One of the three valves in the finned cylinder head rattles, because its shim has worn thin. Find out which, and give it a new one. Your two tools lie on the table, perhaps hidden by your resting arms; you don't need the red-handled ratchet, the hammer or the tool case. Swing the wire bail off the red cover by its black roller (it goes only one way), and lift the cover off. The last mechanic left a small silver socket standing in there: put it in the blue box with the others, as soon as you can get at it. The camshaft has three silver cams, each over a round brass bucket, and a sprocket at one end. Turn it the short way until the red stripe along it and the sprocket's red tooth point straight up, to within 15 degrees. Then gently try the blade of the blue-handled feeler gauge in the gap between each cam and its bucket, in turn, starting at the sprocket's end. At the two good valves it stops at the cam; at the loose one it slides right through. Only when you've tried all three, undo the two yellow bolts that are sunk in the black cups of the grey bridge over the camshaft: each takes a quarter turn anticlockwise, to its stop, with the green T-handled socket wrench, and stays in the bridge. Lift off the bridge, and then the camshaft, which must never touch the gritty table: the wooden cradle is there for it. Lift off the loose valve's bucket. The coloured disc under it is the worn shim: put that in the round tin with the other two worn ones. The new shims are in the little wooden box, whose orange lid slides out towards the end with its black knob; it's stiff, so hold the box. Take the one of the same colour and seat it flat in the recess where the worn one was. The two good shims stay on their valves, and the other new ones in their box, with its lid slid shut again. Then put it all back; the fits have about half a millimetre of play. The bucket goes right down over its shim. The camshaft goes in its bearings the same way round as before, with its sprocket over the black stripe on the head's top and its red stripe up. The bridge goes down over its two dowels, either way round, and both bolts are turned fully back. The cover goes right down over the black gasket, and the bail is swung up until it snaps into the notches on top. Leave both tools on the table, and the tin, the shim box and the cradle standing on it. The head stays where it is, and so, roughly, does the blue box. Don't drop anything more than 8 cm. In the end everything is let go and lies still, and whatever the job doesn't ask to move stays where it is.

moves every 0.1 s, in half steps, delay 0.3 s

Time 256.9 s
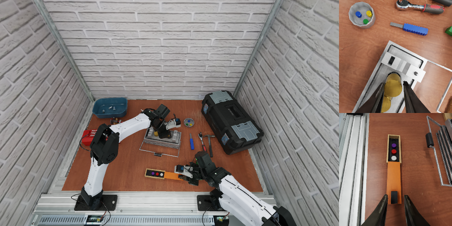C551 R518709310431570518514489598031 L503703368541591511523501403030

L485504492495498518490
L483508491495498521490
L489508494496498520490
L494504500499500517490
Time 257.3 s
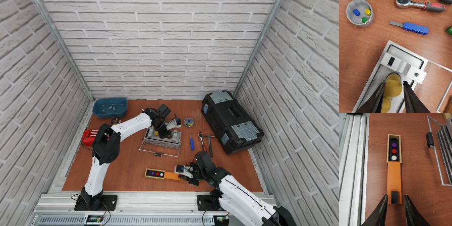C551 R518709310431570517514489598031 L503703368538592510523501403030

L493504498499498514490
L492506497501498510490
L492510497501498507490
L492512497501498507490
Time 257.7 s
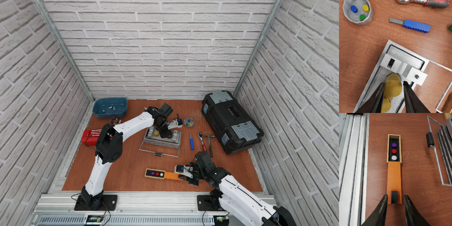C551 R518709310431570517514489598031 L503704369533594508522501403030

L492516497501498507490
L492520497500498508490
L490522495498498507490
L490522495498498507490
L490520495498498507490
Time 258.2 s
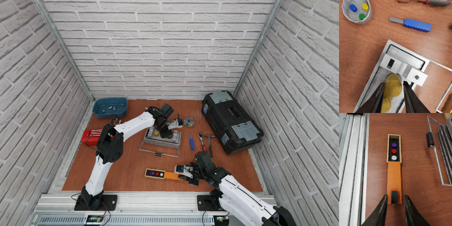C551 R518709310431570517514489598031 L503704368533594509522502402030

L490518495498498507490
L490518495498498507490
L490518495498498507490
L490518495498498507490
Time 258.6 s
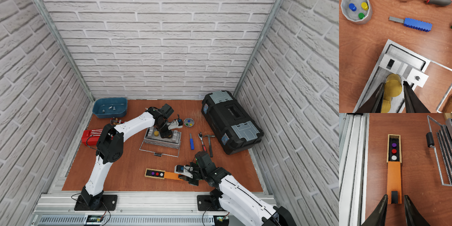C551 R518709310431570517514489598031 L503704368533594509522502402030

L490518495498498507490
L492516497498500507490
L492508497
L492506497
L493506495
L493504495
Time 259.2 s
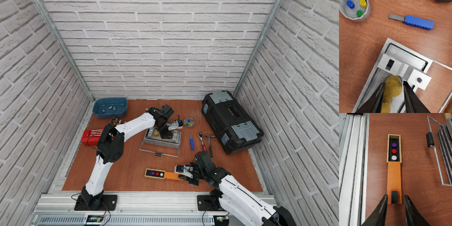C551 R518709310431570517514489598031 L503706368532594509522502403030

L494504497
L494504497
L494504497
L494504497
L496504496
L496504498
